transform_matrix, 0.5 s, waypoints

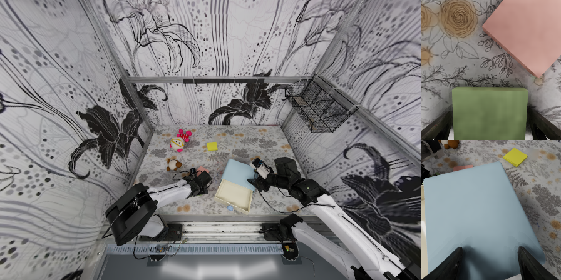R 217 -159 180, 48 54 -69, 75 -66 0, 66. L 210 149 14, 32 5 -95, 14 -99 0, 91. Camera -55 59 799, 64 0 -77, -1 -100 0
right matrix: 0.463 0.747 0.477 0.217 0.517 -0.665 0.539 -0.159 0.720 -0.003 -0.694 0.180; gripper: 0.066
left matrix: 0.936 0.142 0.323 0.210 0.133 -0.990 0.049 0.149 0.327 -0.003 -0.945 0.014; gripper: 0.091

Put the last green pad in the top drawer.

right matrix: 0.507 0.752 0.421 0.206 0.557 -0.659 0.506 -0.164 0.658 -0.022 -0.752 0.155; gripper: 0.067
left matrix: 0.937 0.136 0.323 0.210 0.127 -0.991 0.049 0.149 0.327 -0.005 -0.945 0.014; gripper: 0.063
